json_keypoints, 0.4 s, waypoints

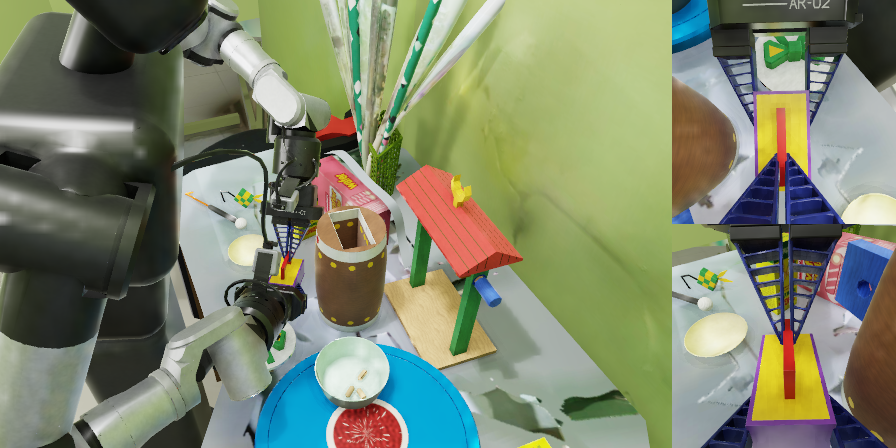R 200 87 77, 31 86 -41, 94 -35 0, 52. L 214 125 111, -22 -57 -79, -94 35 1, 7. Camera 169 -611 851, 14 73 -67, 98 -19 0
{"right": {"points": [162.1, -15.4, 126.2, 166.0, 99.7, 76.9, 233.4, 74.8, 76.6]}, "left": {"points": [240.2, 193.4, 206.4, 201.4, 130.0, 111.2, 226.6, 120.6, 111.1]}}

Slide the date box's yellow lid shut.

{"right": {"points": [162.8, -13.2, 128.4, 185.9, 95.2, 80.1, 214.9, 84.6, 79.9]}, "left": {"points": [241.2, 196.2, 205.8, 186.2, 137.5, 111.4, 244.7, 116.0, 111.3]}}
